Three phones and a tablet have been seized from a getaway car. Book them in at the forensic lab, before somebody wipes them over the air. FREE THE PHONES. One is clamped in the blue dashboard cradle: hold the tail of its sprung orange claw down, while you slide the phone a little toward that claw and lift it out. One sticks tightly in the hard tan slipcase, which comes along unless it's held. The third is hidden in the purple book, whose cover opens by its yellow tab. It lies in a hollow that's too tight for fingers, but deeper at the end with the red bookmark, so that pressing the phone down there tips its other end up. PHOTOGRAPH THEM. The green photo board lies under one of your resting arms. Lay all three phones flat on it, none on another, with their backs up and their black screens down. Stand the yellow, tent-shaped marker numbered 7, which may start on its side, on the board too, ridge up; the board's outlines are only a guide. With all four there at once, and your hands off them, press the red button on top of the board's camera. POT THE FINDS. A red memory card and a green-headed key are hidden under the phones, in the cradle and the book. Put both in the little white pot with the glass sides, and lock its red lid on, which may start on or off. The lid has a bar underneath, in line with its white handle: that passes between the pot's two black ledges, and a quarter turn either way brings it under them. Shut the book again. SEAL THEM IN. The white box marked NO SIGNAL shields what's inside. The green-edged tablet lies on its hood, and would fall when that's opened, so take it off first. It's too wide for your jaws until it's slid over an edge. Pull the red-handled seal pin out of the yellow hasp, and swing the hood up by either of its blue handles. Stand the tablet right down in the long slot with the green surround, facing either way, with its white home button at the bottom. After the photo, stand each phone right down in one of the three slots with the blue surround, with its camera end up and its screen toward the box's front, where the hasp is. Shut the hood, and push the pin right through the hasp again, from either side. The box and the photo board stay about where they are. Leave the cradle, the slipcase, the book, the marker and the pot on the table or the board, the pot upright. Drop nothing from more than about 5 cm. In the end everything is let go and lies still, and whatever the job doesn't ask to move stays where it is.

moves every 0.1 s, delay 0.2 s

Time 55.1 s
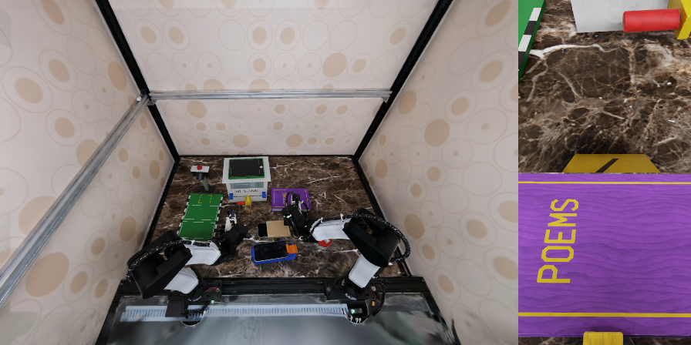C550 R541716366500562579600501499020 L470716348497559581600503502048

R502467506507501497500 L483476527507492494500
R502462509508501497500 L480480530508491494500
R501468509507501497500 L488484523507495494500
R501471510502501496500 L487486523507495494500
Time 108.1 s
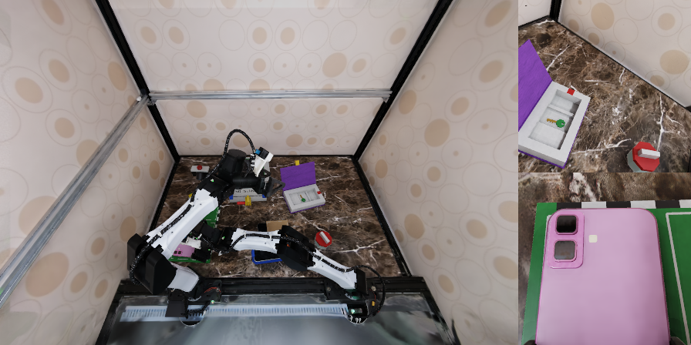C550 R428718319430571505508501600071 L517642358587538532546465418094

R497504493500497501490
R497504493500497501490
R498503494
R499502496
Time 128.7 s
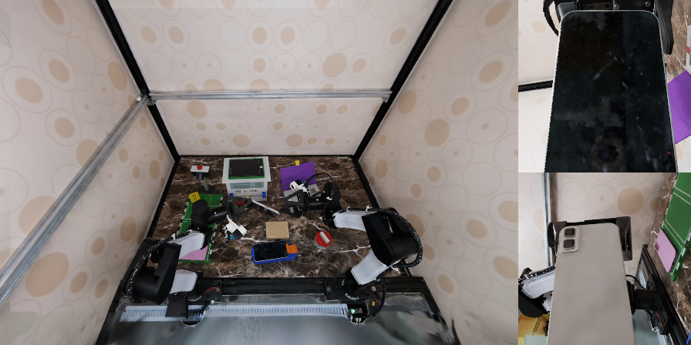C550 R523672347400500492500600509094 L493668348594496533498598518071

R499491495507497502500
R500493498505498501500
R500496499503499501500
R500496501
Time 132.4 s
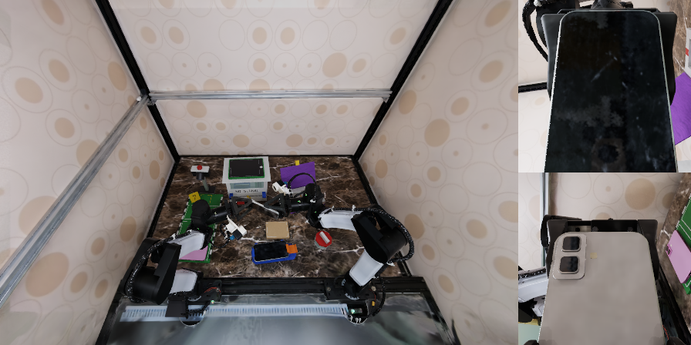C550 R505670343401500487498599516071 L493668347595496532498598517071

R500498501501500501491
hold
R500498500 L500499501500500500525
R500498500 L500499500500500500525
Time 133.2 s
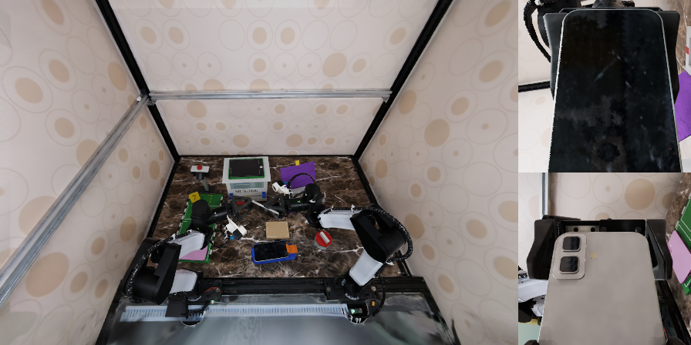C550 R504671343401499487497599516071 L493668348594496533498598518094

R501497500 L475504485498505501500
R500498500 L470510482495505501500
R500498499 L471511484490503501500
R500498499 L474507486488501500500
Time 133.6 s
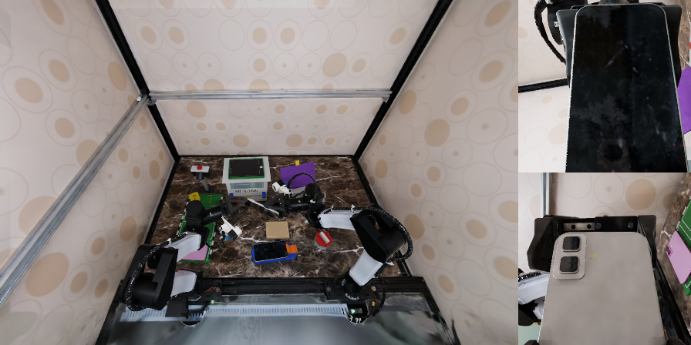C550 R504670343401499487497599516071 L487667346594495533498598520094

L485498491485499499500
L493494495481497498500
L502484497480497498500
R500499500 L506473501482496498500
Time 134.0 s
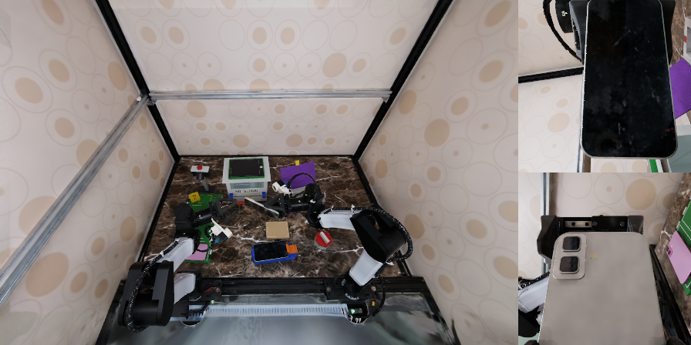C550 R504670343401499487497599516071 L479665344593496536498599516094

L506477504485496499500
R499502500501500499490 L507479504484496499500
R497505501502501498490 L507480504482496499500
R496506501503501498490 L508476502485496499500
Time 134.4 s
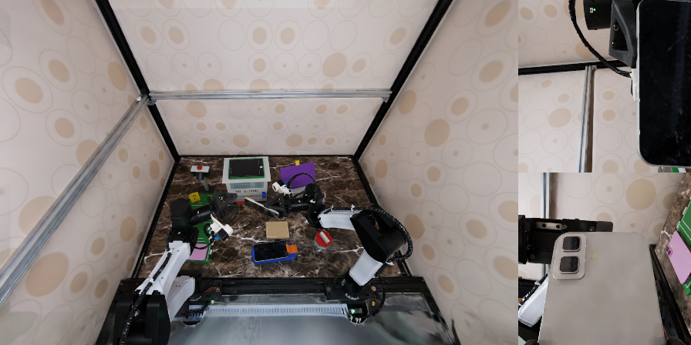C550 R504670343401499487497599516071 L481654342592497538499600509094

R490511501506500496490 L508469500487496499500
R484515500508499495490 L508469500487495499500
R481518500509499494490 L508469501487495499500
R478524500511498493490 L508467500488495499500
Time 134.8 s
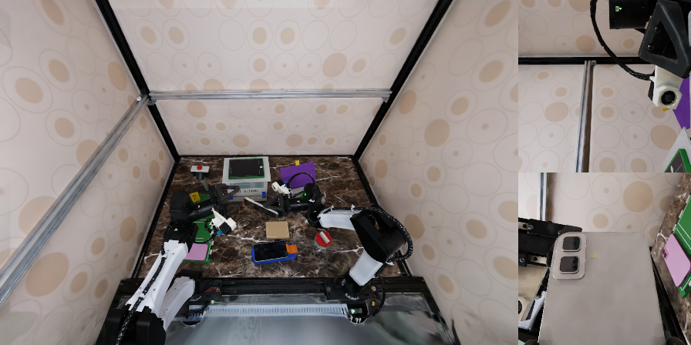C550 R503671343401501487498598520071 L484643342591499541501600500094

R475531500512498492490 L507467500488495499500
R475534500512498491490 L507468500488495500500
R474533499513498491490 L507467501487495500500
R473532499514498492490 L508467501486495499500
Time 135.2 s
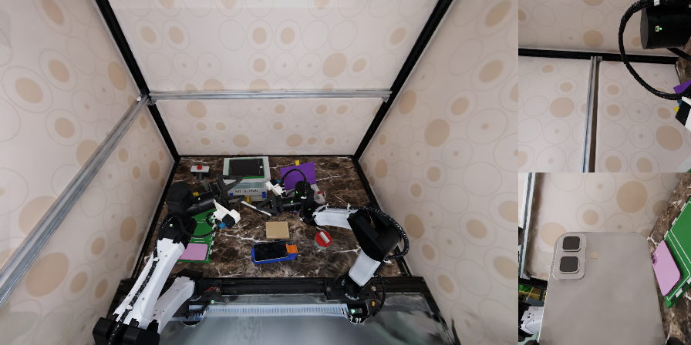C550 R496673343401506485501594533071 L487630342590500544503600495094

R475529499513497492490 L508471502486494499500
R474530498514497492490 L508472502485494499500
R474530498515497492490 L507470501485493500500
R475529498514497493490 L506471500486493500500
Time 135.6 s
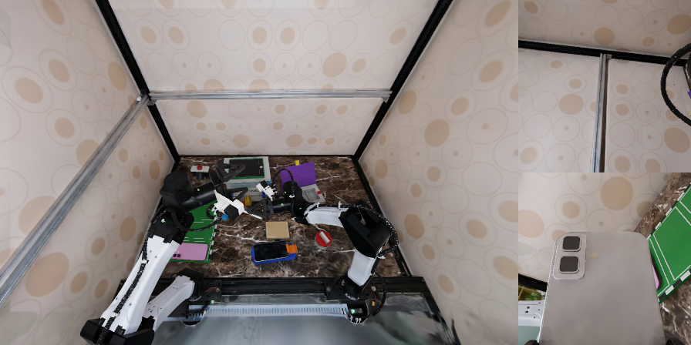C550 R488678343402513485505589546071 L491616340588501547505599488094

R474531498514496492490 L506470499485493499500
R473531498515496492490 L506473500482492499500
R476529498513496492490 L505476500484493499500
R473531496515496492490 L505473497483492497500
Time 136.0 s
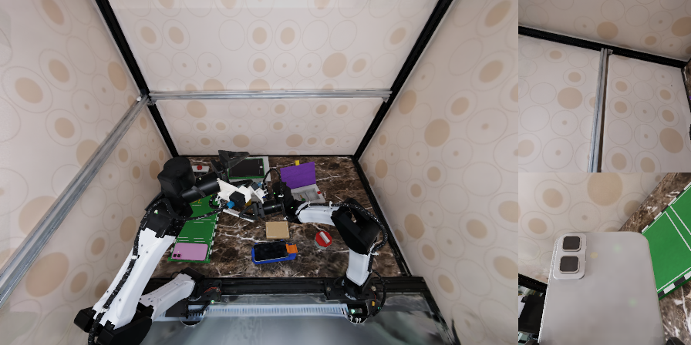C550 R480683343403520484507580559071 L494604341586505551508597478094

R470533496517496491490 L506474496481492496500
R478529497513496492490 L504483498485494497500
R476531496514496492490 L502491498485494496500
R474532497516496491490 L501499497483494495500
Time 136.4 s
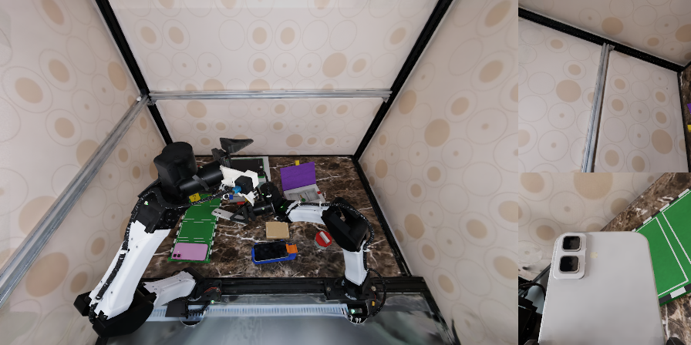C550 R470688343405527485509569572071 L498592339583508555514593466094

R467534498519495491490 L502506495484496494500
R464537495520494490490 L500512495485497494500
R465538494521494489490 L496526497487498496500
R466539496521495488490 L495535497488499497500
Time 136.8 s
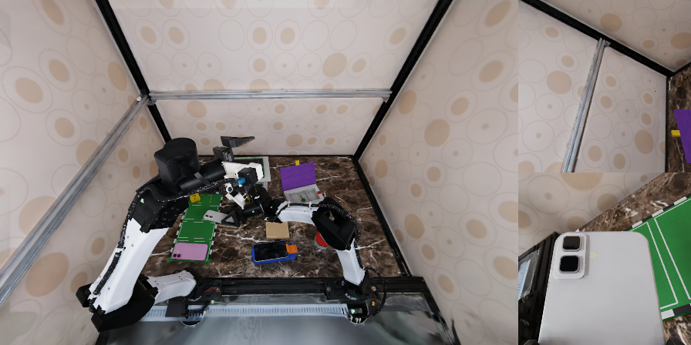C550 R461693343407535487509555583071 L499591338581511557520587454094

R467539497521495488490 L494540498490499498500
R467540497521494488490 L494536499493500498500
R468540496521494488490 L493533500495500498500
R469541496521494488490 L494533500496501498500
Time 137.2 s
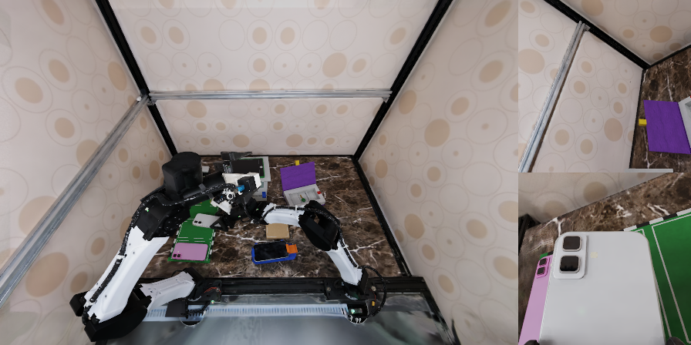C550 R448700343410544492508535593071 L497604336579520557522579442094

R469539495520494489490 L495534499497501499500
R469536494519494491490 L495534499497502499500
R481530495513496492490 L497520499
R488526495509497494490 L497517500499502499500
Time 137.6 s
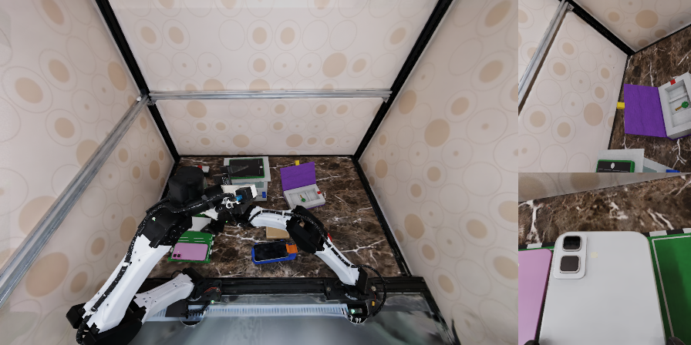C550 R436707343414551497505513599071 L494619336578526558522574437094

R492522496506497496490 L498515499499503500500
R490518498505498498490 L497519499498503501500
R491517496503498498490 L498517499499503501500
R494519494502497498490 L499514498499503502500
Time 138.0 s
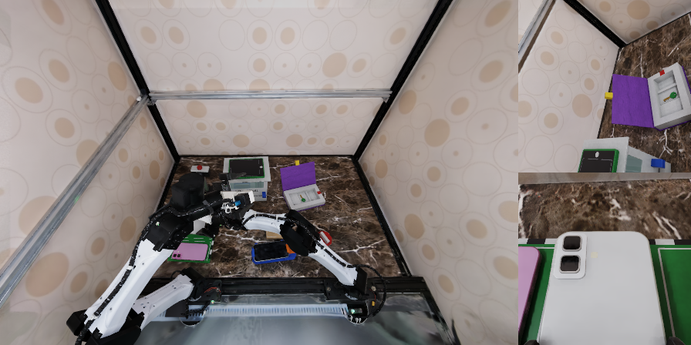C550 R430711342415553501503503600071 L492627337577529557522572434094

R495519492500497498490 L500511497500503503500
R497520493 L499510498500503503500
R497519493 L499512498499503504500
R497516493 L499511498499503504500
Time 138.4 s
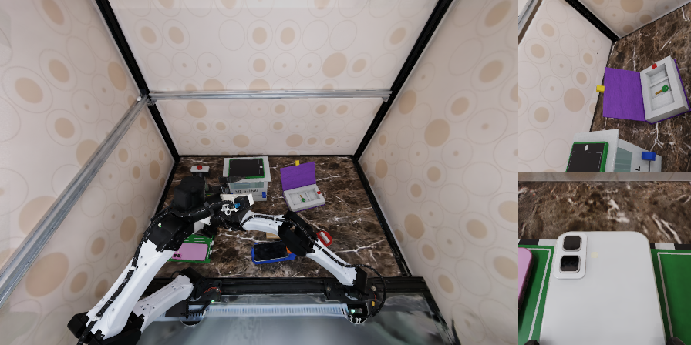C550 R429713343415553502502500600071 L491631336576531557521571432094

R497516493 L500508498499503503500
R497516493 L500505498499503503500
R497516493 L501504498500503502500
R498516493 L501502499500503502500
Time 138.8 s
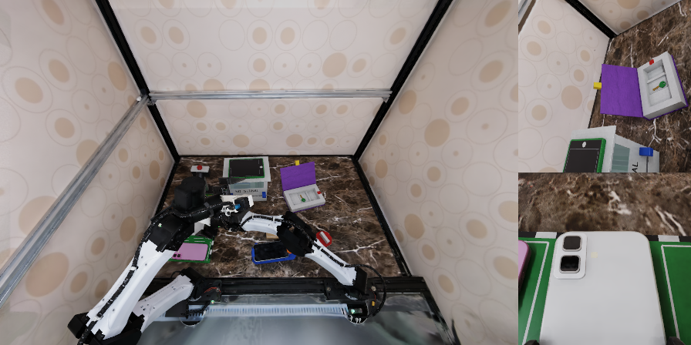C550 R429715343416554501502501600071 L490632336576533556520571432094

R498515493 L501499499
R498515493
R499516492 L500497498
R499516492 L500496497502502500500
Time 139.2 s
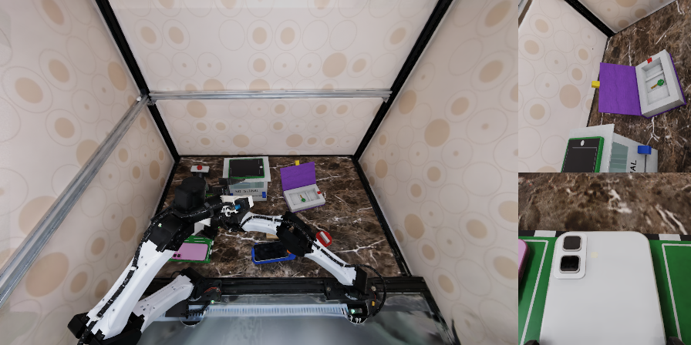C550 R429716343416554501502500600071 L490633336575534556519571432094

R499517492499498498490 L500496497502502500500
R500517492499498498490 L501496498
R500516493499498498490 L501498499
R500510495 L501497499
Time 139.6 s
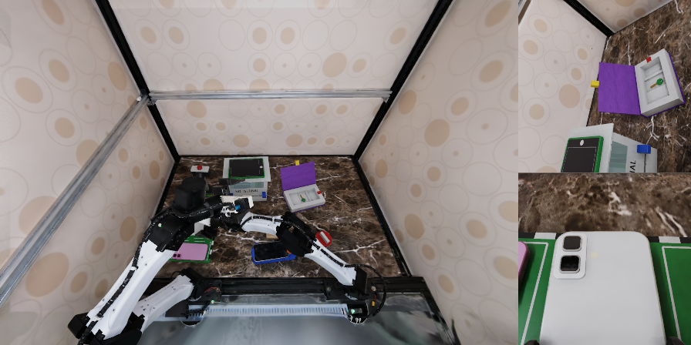C550 R428716342416554501502500600071 L490633336576535556518571432094

R500504498 L500497499
L500497500
hold
hold
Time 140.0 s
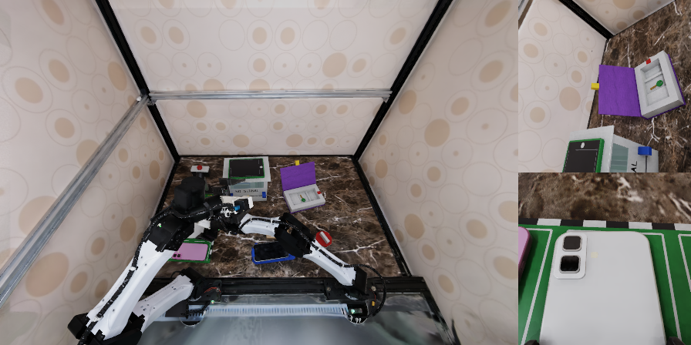C550 R428720341417555500501501600071 L490633336576534555517571432094

hold
hold
hold
hold
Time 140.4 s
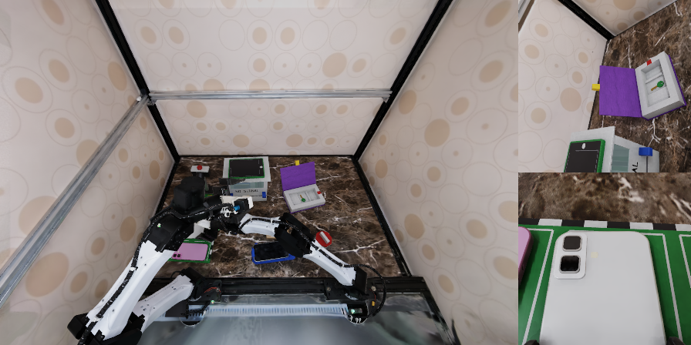C550 R428720341416555500500501600071 L490632336576534555517572432094

hold
R501500501500500500517
R501500501500500500517
R501501501500500499512
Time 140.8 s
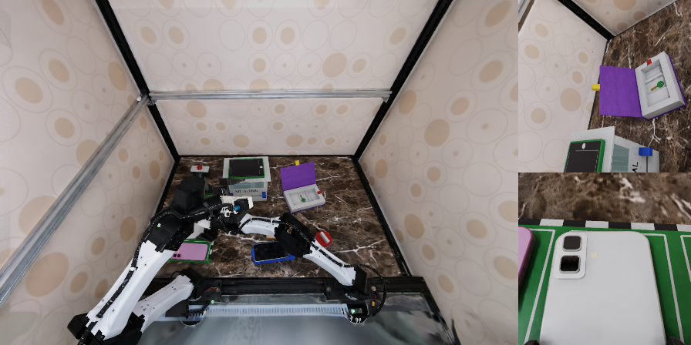C550 R428719341416555499500501600073 L490632336576534555517572432094

R503504500
R504502499498501497500
R504499500498501497500
R508489500497500497500
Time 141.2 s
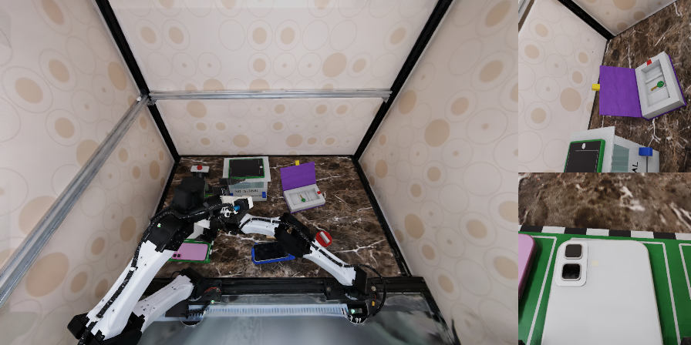C550 R428718341415553499499500600086 L490632336576534555517572432094

R511478500497500498500
R518467500492501499500
R525456501489502500500
R530454506483504501500 L500503499498500500500
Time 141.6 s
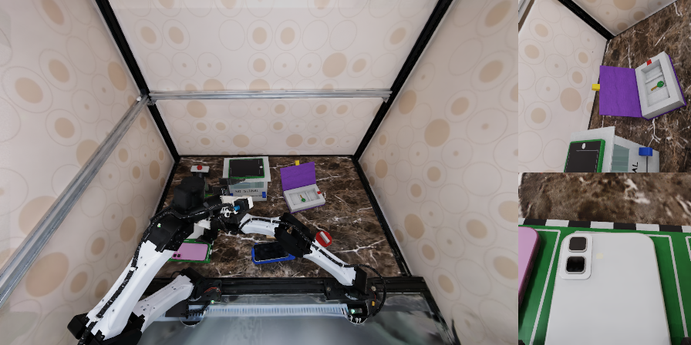C550 R429719339417555497498502600086 L490632336576534555517572432094

R532458509478506501500 L500506499
R536470508473507498500 L502515496494499500500
R539481504470507494500 L504525493490499500500
R542483501469507492500 L506540491485499501500
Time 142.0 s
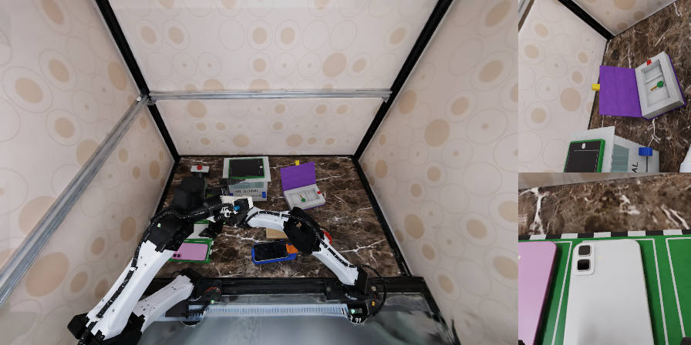C550 R436708342415553493501515599086 L490632336576534555517571432094

R544481499469506491500 L508551489482499502500
R547477497470506490491 L508553487482499503500
R548474496470506489491 L508552487482499503500
R550475494471506487482 L507551487482499503500
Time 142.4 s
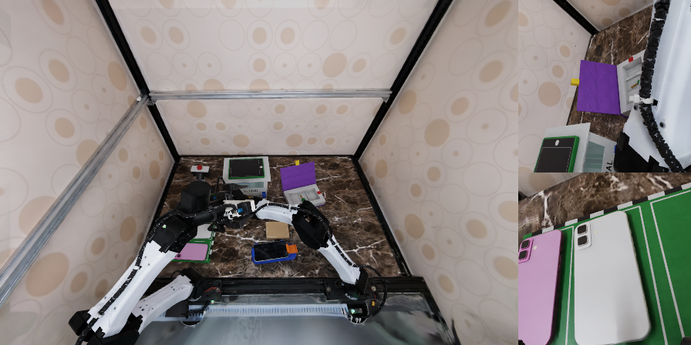C550 R447705345417554485510540591085 L492641333576540551517563424094

R552477492472505485482 L507551487482499502500
R540486489478503488482 L505538490487499502500
R541486487479503487482 L506537490488499501500
R543484487478504486482 L507537489488499501500
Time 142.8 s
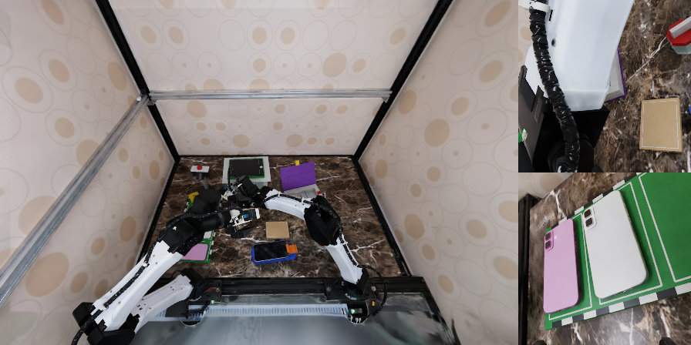C550 R460697347421557477519559579060 L495655329575550543515549414094

R536485487482503488482 L506533491490499501500
R540479490483504488482 L506535491489499501500
R543474490482504487482 L508537491488500501500
R534476489485503490482 L507533492490500501500
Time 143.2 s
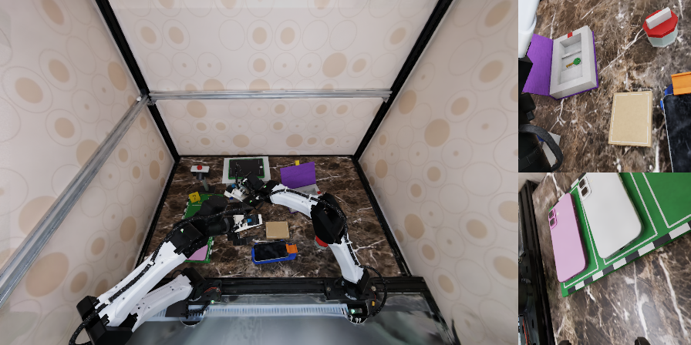C550 R469696346426561471529568568033 L496663326575555537515540409094

R538473489485504489485 L508536490488501501500
R542474486485504486488 L509537488488501500500
R548473485484505483492 L511545485485502500500
R553472485484506482500 L512548483484502500500
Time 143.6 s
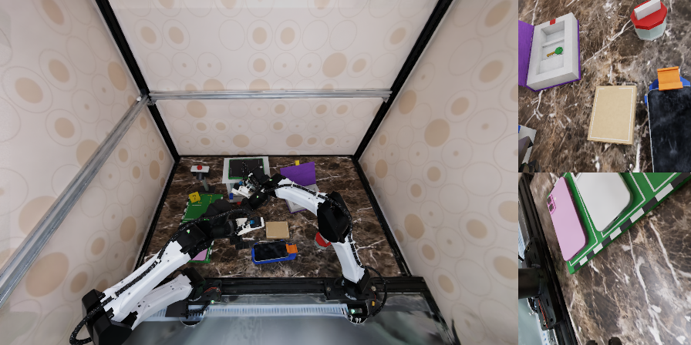C550 R478692346431564466539572558005 L498672324574560532516531406094

R556475484485507480500 L512546483484502500500
R557479482486507478500 L512545483484502500500
R556484481487508477500 L511544483484502500500
R556487480488509476500 L509544482485502501500
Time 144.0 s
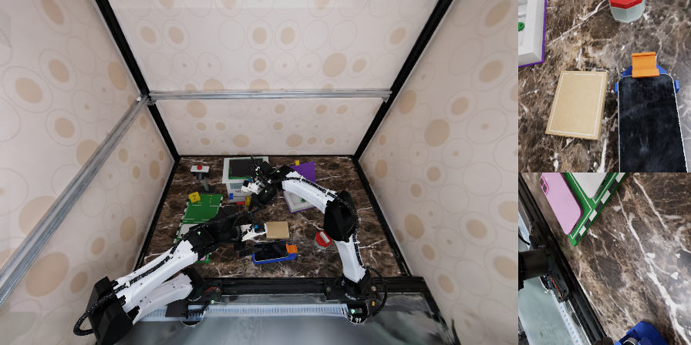C550 R490686345438569463552572546000 L500686320572565522515516403094

R556491479489511474500 L505537483487502501500
R557495477489512473500 L502529485490502502500
R556502474489513472500 L500519488494502501500
R556507473489514471500 L499514489496503501500
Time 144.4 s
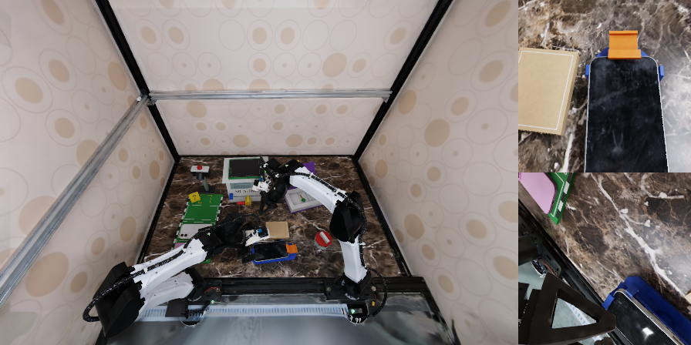C550 R502682343447576463567564537000 L502697317571569513515503401094

R553511473491515471500 L498513489496503501500
R551513473493516472500 L498513489496503502500
R548516472494517472500 L497513489497503502500
R545517471495518473500 L497512490497502502500
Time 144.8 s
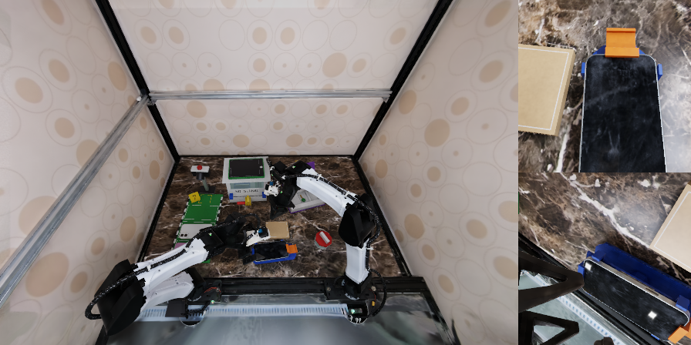C550 R514685338459584465583550525000 L503698317571569512515501401094

R541521472497519474500 L497512490497502502500
R539524471498519474500 L498510491497502501500
R535526470498518475500 L499506494
R531524472499517478500 L500503497
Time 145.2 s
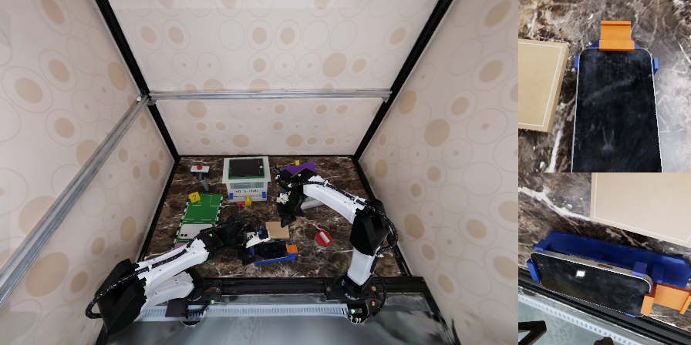C550 R525691332472591468594532508000 L502700315570571510514500401094

R526519478499514482500
R524515480499512484500
R522512481498510486500
R522511479497508486500
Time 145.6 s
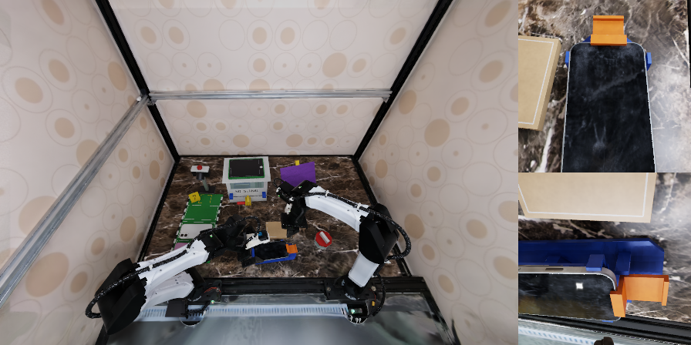C550 R530698326482594472598517495000 L502701314570571508513498401094

R521509480497507487500
R520507482497505488500
R520505482497504489500
R520504481496503490500
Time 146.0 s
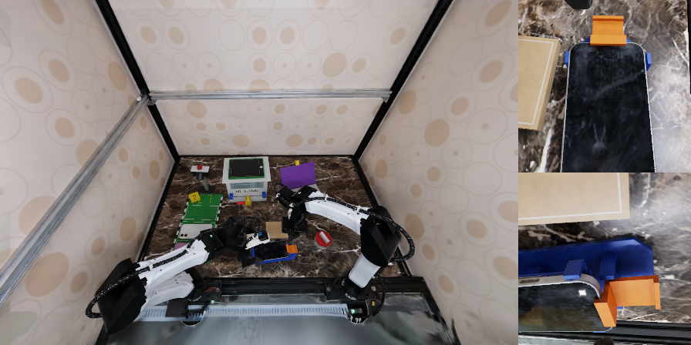C550 R532702323486595473599511488000 L502701314570571508513498401094

R520504480496502490500
R520503481495502490500
R519501482495501490500
R519500483495500491500
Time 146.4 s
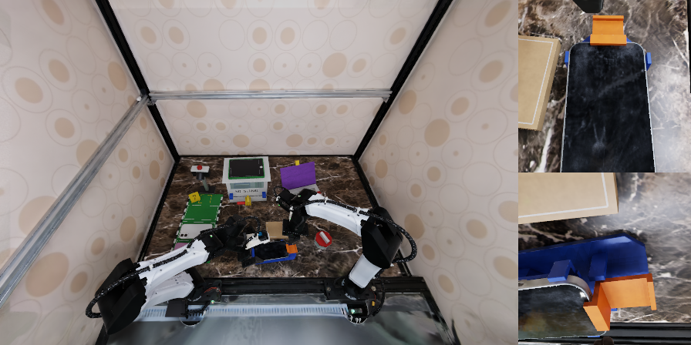C550 R533704321488596473599509485000 L502701314570571508513498401094

R519500484495500491500
R519500484495500491500
R519499485496500491500
R519499485496500491500
R519499485496500491500
R517499486496500492500
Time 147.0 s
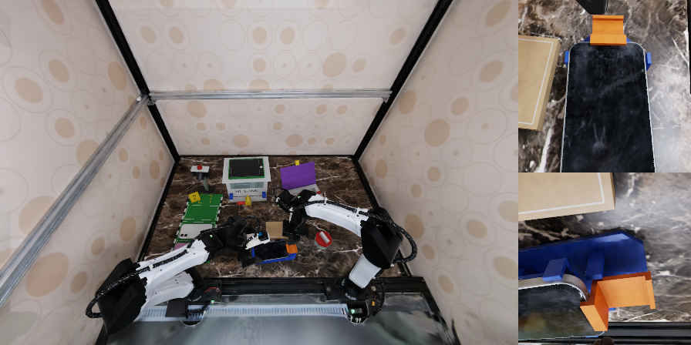C550 R533704320488596473599508485000 L502701314570571508513498401094

R514498489496500494500
R510499492497500496500
R506499495498500497500
R503500498
